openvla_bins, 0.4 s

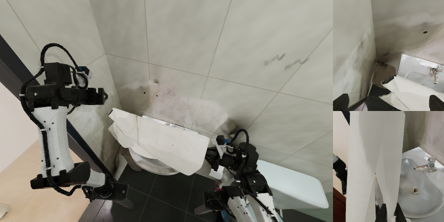R 161 187 638, -85 -22 48, 52 -43 74, 8. L -318 -66 618, 11 -10 99, 99 2 -11, 94. Camera 850, 2 -64 -77

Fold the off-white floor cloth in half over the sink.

127 140 134 83 115 134 0 128 128 128 128 128 128 255
